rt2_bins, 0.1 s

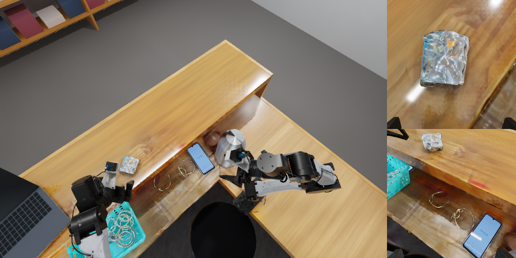R 146 -204 386, 72 47 -52, 54 -84 -1, 79. L 387 117 300, 41 -52 -75, -79 -61 0, 90. Camera 68 21 1092, 34 -30 -89, -67 -75 0

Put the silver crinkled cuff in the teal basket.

0 128 128 128 128 128 128 41 131 126 127 127 127 128 7
